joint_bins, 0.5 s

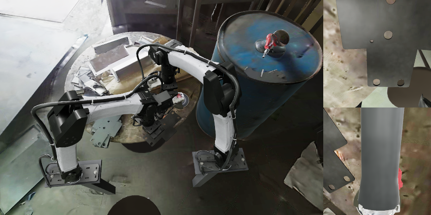R joints 32 114 98 -74 -1 -66, 317 -104 118, -1 3 -100, 99 15 0, 83. L joints -64 112 82 -62 -1 -15, 162 -6 63, 2 3 -100, -75 -66 -3, 92. Camera -178 -44 848, 49 -3 -87, -8 -100 -1

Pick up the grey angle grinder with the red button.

129 131 124 135 128 129 230 127 131 127 132 128 127 255
